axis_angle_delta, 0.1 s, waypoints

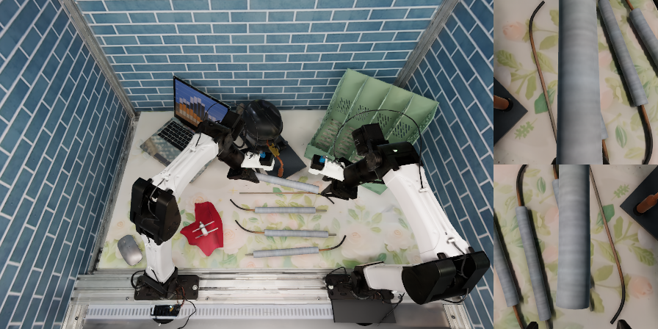R 248 -187 236, 12 48 -87, 97 -26 -1, 47. L 305 16 192, -19 -62 -76, -96 29 1, 18. Camera -90 36 935, 51 1 -86, 0 -100 -2

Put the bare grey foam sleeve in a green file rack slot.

right position: -0.6 0.0 0.3; rotation: 0.04 -0.42 -0.91 0.9; gripper: 4.8
left position: -0.2 0.1 0.0; rotation: 0.57 0.60 0.55 0.9; gripper: 0.0
